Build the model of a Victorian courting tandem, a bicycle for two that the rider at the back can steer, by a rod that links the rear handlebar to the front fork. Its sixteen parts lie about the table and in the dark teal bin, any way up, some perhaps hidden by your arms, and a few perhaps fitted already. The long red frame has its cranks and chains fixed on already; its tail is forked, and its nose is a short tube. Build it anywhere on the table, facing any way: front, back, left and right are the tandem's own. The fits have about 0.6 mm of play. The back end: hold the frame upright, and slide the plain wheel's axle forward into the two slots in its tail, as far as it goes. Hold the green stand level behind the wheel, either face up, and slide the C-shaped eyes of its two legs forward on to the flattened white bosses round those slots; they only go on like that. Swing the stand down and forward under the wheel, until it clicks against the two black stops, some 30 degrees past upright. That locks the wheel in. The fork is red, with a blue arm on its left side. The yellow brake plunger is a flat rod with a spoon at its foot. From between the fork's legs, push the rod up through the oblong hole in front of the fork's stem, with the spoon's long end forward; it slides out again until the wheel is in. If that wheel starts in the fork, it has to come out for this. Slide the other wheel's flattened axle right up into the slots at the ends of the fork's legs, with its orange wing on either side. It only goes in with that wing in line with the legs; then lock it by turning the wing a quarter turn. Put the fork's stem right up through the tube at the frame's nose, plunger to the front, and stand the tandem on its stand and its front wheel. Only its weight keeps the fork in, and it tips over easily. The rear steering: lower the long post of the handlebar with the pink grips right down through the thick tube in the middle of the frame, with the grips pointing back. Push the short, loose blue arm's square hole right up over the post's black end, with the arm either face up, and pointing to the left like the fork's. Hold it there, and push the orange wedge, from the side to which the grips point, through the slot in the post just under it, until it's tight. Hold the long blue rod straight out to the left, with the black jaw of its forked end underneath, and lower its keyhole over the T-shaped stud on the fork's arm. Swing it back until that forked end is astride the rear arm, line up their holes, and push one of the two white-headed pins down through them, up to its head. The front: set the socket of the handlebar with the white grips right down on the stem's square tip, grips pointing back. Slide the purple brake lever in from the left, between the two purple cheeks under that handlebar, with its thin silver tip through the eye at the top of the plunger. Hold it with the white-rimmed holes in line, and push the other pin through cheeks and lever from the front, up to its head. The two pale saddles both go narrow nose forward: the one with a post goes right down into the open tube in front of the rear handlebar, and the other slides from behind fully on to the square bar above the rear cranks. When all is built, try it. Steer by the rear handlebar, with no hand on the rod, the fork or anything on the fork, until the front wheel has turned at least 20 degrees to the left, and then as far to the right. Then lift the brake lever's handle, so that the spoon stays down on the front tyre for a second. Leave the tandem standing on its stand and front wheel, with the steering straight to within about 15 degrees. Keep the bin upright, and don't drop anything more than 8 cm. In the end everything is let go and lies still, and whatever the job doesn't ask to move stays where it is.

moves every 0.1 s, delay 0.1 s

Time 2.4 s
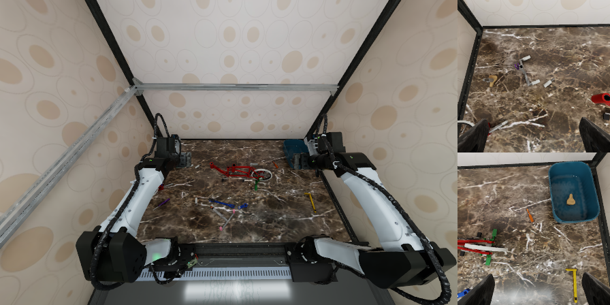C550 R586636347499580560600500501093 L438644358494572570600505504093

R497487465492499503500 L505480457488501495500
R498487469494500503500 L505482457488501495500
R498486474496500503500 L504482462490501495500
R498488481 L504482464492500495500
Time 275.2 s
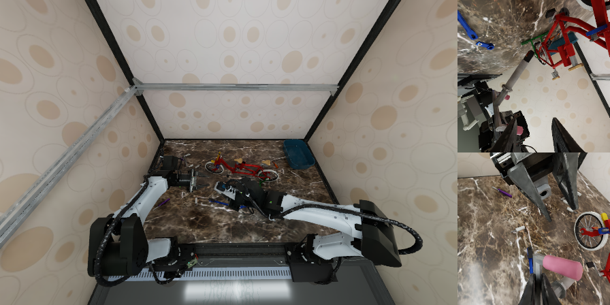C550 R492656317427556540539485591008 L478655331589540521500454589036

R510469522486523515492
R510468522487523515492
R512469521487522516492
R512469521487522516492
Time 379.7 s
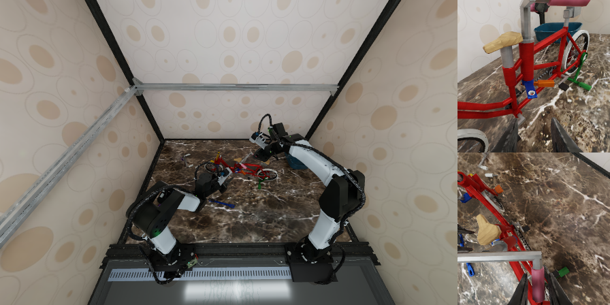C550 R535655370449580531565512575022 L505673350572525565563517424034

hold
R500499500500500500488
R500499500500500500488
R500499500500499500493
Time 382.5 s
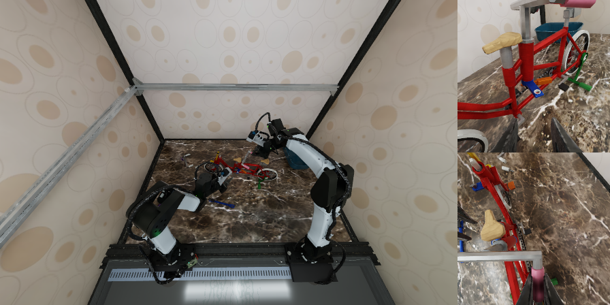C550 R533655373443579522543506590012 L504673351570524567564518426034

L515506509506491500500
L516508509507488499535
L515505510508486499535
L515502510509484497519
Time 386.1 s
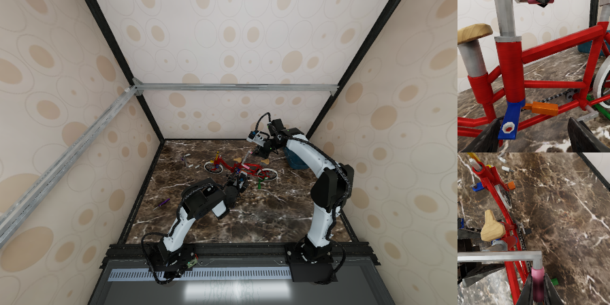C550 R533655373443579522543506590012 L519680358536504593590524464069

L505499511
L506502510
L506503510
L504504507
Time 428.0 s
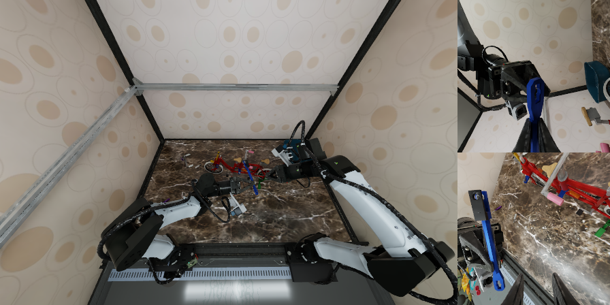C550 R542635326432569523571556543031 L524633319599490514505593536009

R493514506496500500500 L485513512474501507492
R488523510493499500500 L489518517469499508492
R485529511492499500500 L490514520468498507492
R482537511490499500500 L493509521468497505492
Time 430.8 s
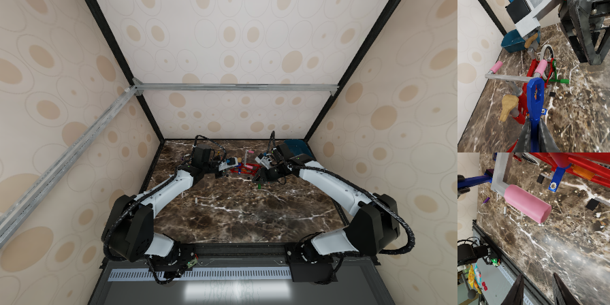C550 R531659333433574505571562532031 L508649349583544534518536409009

L495507507489495500492
L497506505492497500492
L498504505494499500492
L498503505495499500492
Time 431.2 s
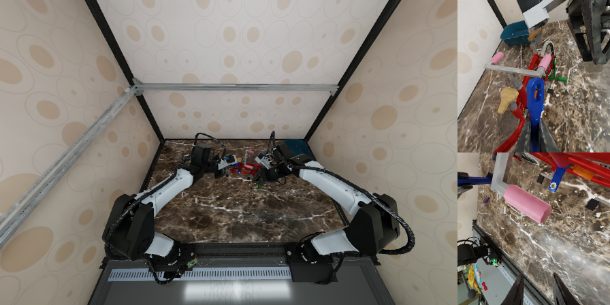C550 R531659333433574505571562532031 L507650349582546534522531407009

L498503506496499500492
L499502504
hold
hold
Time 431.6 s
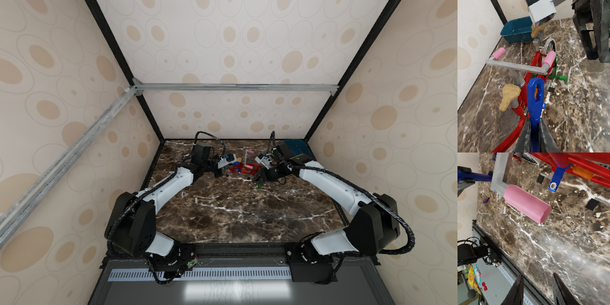C550 R531659333433574505572562532031 L506651351581548534523528407009

hold
hold
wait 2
L497502502494497500492
L493504504487494500492
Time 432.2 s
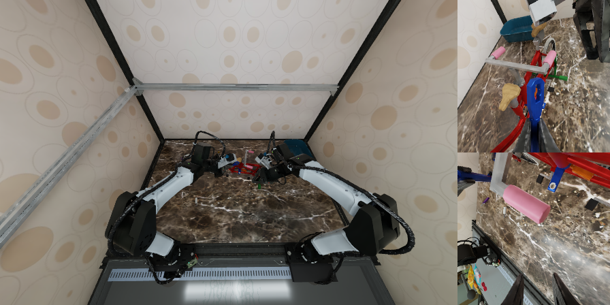C550 R531659333434575505572562532031 L506651351581548534523527407009

L489507506481490500492
L487510505478488501492
L486513502476486501492
L485514502475485502492
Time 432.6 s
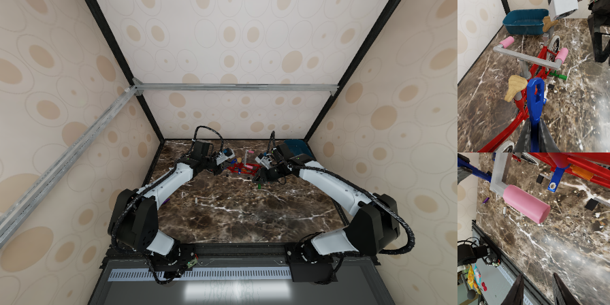C550 R531659333434575505572562532031 L503652354578553533533510406009

L483514502474484503492
L482514503474483503492
L481515501475483504492
L480516498474482504492
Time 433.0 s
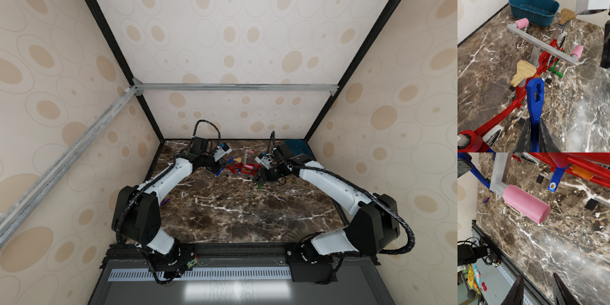C550 R531659333434575505572562532031 L499653355574559531544491411009

L480516497475482504492
L479515497475482504492
L479514496475482505492
L479514496475482505492
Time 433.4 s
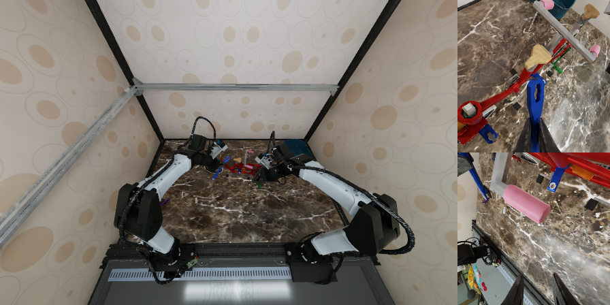C550 R531659333434575505572562532031 L494655356569568527559470425009

L479513494475482505492
L479514492476482505492
L480513490477483506492
L481512490478484506492
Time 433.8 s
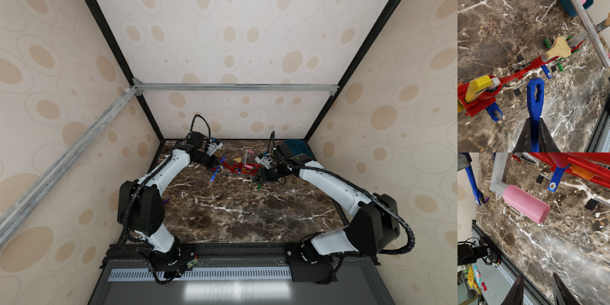C550 R531659333434575505572562532031 L490656356564573524569458441009

L482511490479484506492
L481511490480485506492
L481512488480485506492
L481511488480485506492
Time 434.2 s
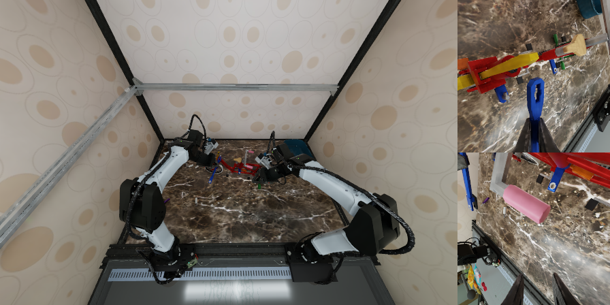C550 R531659333434575505572562532031 L486657355560578519577451460009

L483511487481486506492
L484510487481487506492
L491515489485490506492
L497519491489493505492
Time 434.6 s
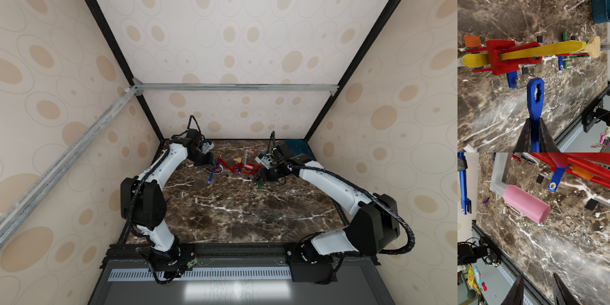C550 R531659333434575505572562532031 L482657354556581515582447478009

L501522492492496505492
L502522493494497505492
L502521493495499505492
L502520493496500504492
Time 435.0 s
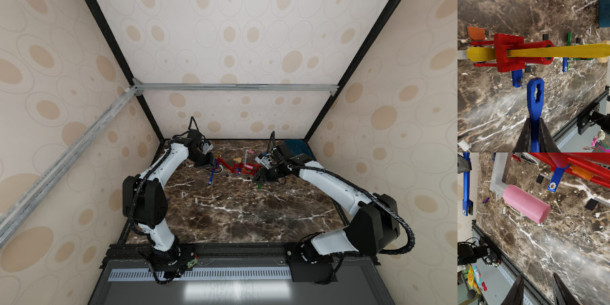C550 R531659333434575505572562532031 L483660354555583513583447485009

L502520494497500504492
L503521494497500504492
L504521494497500504492
L503520495497500504492
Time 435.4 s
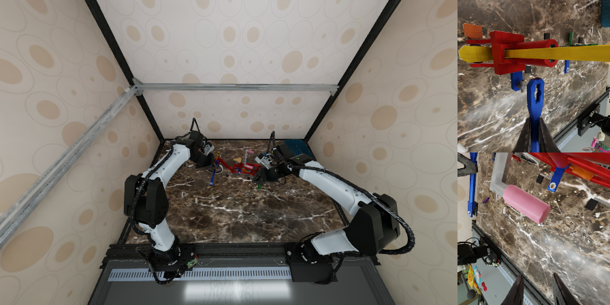C550 R531659333434575505572562532031 L484662354555583513583447486009

L501518494497500504492
L499516494497500504492
L499514493497501505492
L498514493497501505492
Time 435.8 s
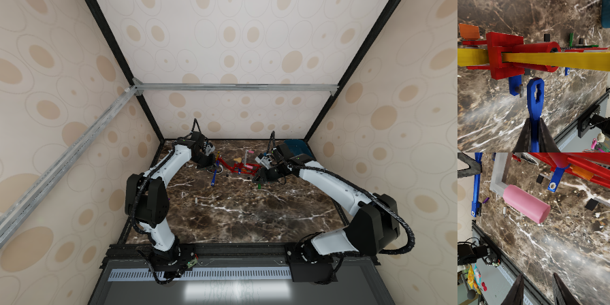C550 R531659333434575505572562532031 L485663354555582513583447486009

L498514493497501505492
L498513493497501504492
L498511493497501504492
L498509494498500503492
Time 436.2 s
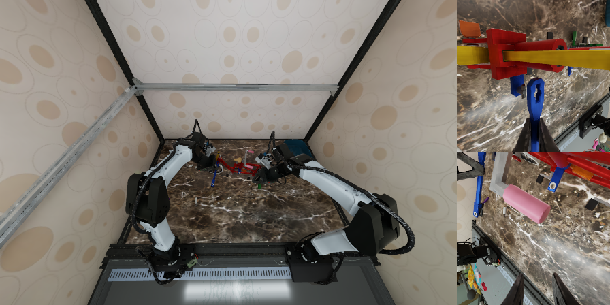C550 R531659333434575505572562532031 L485665353553584512585448487009

L499505496
L499502497
L500498499
L500497500
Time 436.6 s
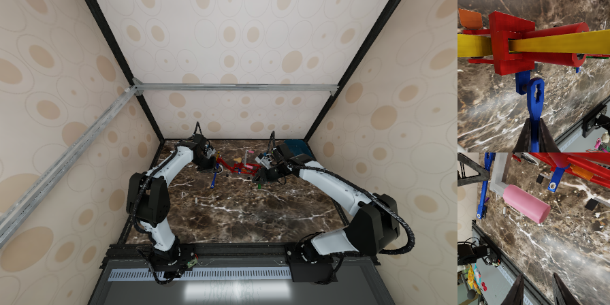C550 R531659333434575505572562532031 L484667352551585510586450487009

L500497500
L500497500
L500497500
L500497500
L500497500
L500497500
L500497500
L500497500
L500498500
L500500500
L499501500500501499492
L499502499
L499502499
L500502499
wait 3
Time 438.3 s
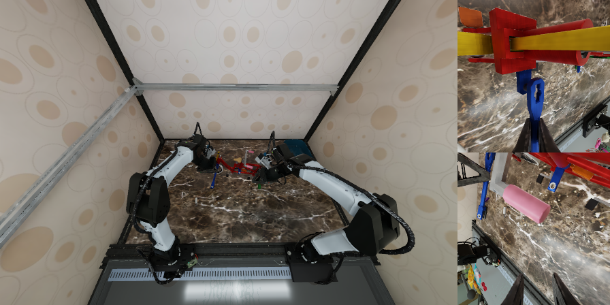C550 R531659333434575505572562532031 L484667352551585510586450487009

hold
L501500501
L500501501
L500502501
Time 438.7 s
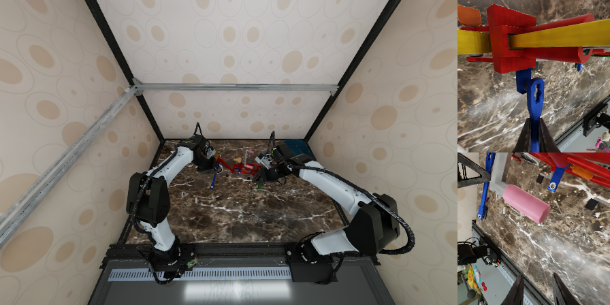C550 R531659333434575505572562532031 L484668352551585510585450487009

hold
hold
hold
hold
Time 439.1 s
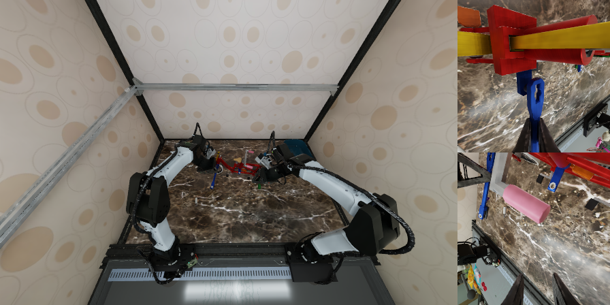C550 R531659333434575505572562532031 L484668352552585510585449486009

L500500501
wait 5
L499502501
L499503501
L499503501
L500503501
L500503500
L500504500
L500504500
L500503500
L500503500
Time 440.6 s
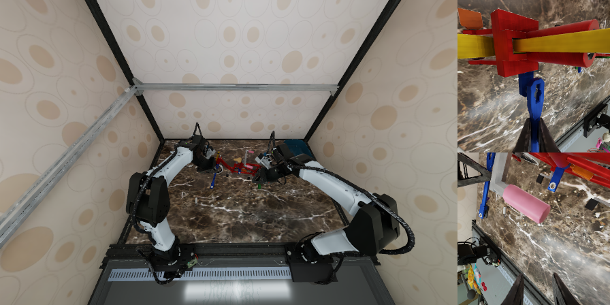C550 R531659333434575505572562532031 L484668352552585510585449486009

L500502500
L500502500
L500502500
L500502500
L500502500
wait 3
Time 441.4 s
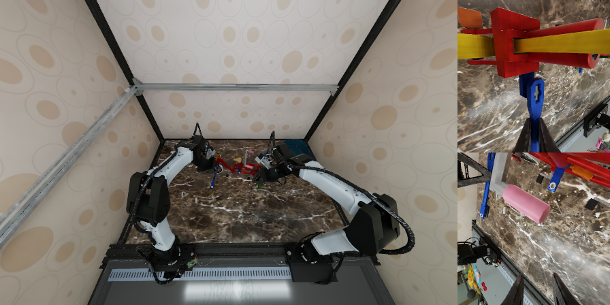C550 R531659333434575505572562532031 L484669352552585510585449486009

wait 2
L499502500
L499504499
L499504499
L499503500
hold
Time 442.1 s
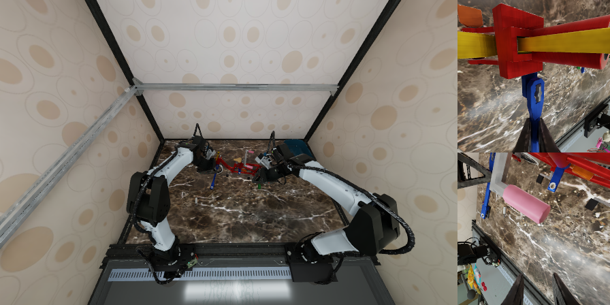C550 R531659333434575505572562532031 L484670352552585510585449487009

hold
hold
L500501500
hold
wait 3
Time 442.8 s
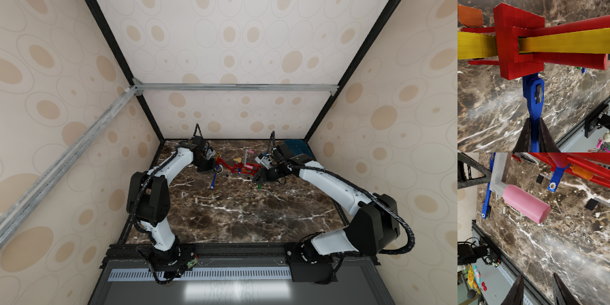C550 R531659333434575505572562532031 L484670352552585510585449486009

hold
L502500500502493500492
L505499499503488500492
L505499500504482500492
L504499502504478501492
L503498503504475501492
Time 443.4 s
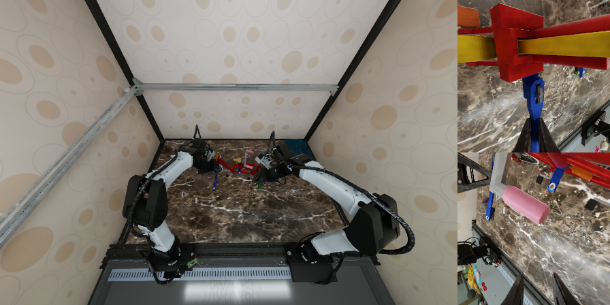C550 R531659333434575505572562532031 L486671352553583519585447493009

L503498504504474501492
L502498505504473501492
L501498505505472500492
L500497506505472500492
